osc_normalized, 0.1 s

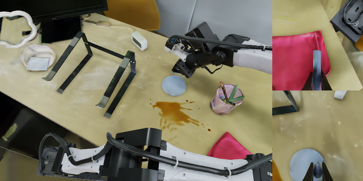R 380 58 73, 27 50 -82, 87 -50 -2, 13. L 7 -160 65, 22 -40 -89, -77 -63 10, 13. Camera -75 148 695, 48 8 -87, 9 -100 -4

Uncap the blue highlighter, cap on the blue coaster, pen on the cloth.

[-0.001, -0.002, -0.017, -0.005, 0.001, -0.001, 1.00, 0.001, 0.000, -0.009, -0.004, 0.000, -0.001, 1.00]
